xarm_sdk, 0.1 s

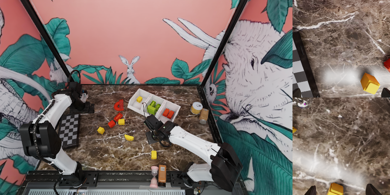R 205 -107 113, 28 18 -94, 36 -93 -7, 55. L 358 324 152, 22 1 -98, 3 -100 0, 91. Camera -118 -61 887, 63 -1 -77, 0 -100 1
right.set_servo_cartesian([205.5, -107.1, 113.5, -175.6, -19.1, 19.5])
right.set_gripper_position(514)
left.set_servo_cartesian([357.9, 323.7, 151.7, -179.8, -12.8, 1.4])
left.set_gripper_position(850)

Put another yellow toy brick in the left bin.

right.set_servo_cartesian([169.2, -114.9, 106.7, -173.8, -20.9, 7.3])
right.set_gripper_position(520)
left.set_servo_cartesian([357.7, 323.7, 151.7, -179.8, -12.8, 1.4])
